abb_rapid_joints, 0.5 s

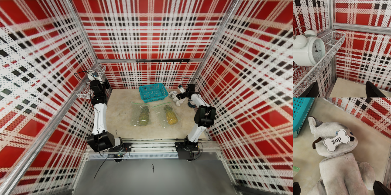R joints -8 107 87 -28 -14 -35, 508 -340 165, 68 14 -72, 42 -88 23, 95. L joints 17 77 83 -9 -2 -2, 423 434 442, 95 31 -6, 31 -95 3, 68. Camera -136 66 883, 64 -1 -77, -1 -100 0
T_ROB_R: MoveAbsJ [-8.5,106.7,87.4,-28.4,-14.2,-34.7], vmax, fine, tool0;
T_ROB_R: g_MoveTo 94.6;
T_ROB_L: MoveAbsJ [16.6,77.0,82.9,-9.4,-1.6,-2.1], vmax, fine, tool0;
T_ROB_L: g_MoveTo 67.7;

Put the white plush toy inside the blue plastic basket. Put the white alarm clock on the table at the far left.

T_ROB_R: MoveAbsJ [-8.6,123.5,116.3,-54.7,-15.0,-45.4], vmax, fine, tool0;
T_ROB_L: MoveAbsJ [23.1,88.5,105.7,-23.6,0.9,-0.5], vmax, fine, tool0;
T_ROB_L: g_MoveTo 59.0;
